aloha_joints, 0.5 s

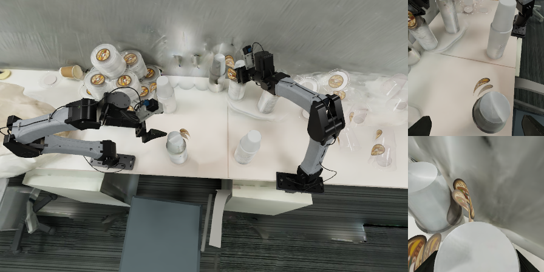R joints 35 110 85 -7 0 0, 463 -110 190, 69 48 -53, 57 -82 -1, 67. L joints -72 45 56 -43 0 0, 83 175 287, 27 -80 -53, -95 -31 0, 91. Camera -272 -4 984, 42 3 -91, 11 -99 2
[-1.254, 0.788, 0.981, -0.753, 0.000, -0.004, 0.99, 0.602, 1.925, 1.475, -0.116, -0.004, 0.005, 0.72]

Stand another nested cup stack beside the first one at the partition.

[-1.349, 0.744, 0.876, -0.768, -0.010, -0.003, 1.00, 0.592, 1.915, 1.522, -0.109, -0.003, 0.002, 0.44]
